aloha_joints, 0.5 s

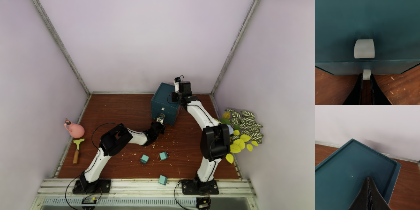R joints 12 103 88 -20 0 -1, 527 -185 241, 80 18 -57, 23 -97 1, 0. L joints -52 133 73 35 -27 -11, 421 -94 37, 86 -33 -39, -37 -93 -1, 16. Camera -113 -58 898, 63 0 -77, 1 -100 1
[-0.916, 2.330, 1.283, 0.615, -0.480, -0.187, 0.16, 0.205, 1.797, 1.535, -0.344, -0.005, -0.015, 0.00]

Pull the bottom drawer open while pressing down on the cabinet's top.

[-1.031, 2.147, 0.915, 0.817, -0.620, -0.281, 0.00, 0.203, 1.817, 1.526, -0.360, -0.011, -0.018, 0.00]
